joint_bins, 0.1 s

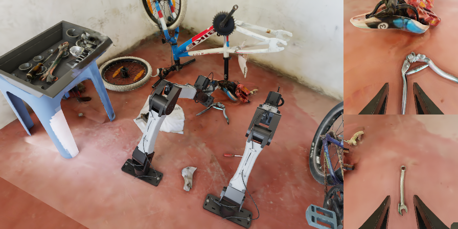R joints -5 134 101 -13 4 4, 605 -269 46, 68 -13 -72, -18 -98 1, 45. L joints -13 123 87 -10 5 8, 548 72 66, 65 -23 -72, -37 -93 -3, 45. Camera -431 -162 983, 62 30 -72, 43 -90 -1

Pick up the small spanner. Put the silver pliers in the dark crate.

128 128 128 128 128 128 124 128 129 128 129 129 127 125
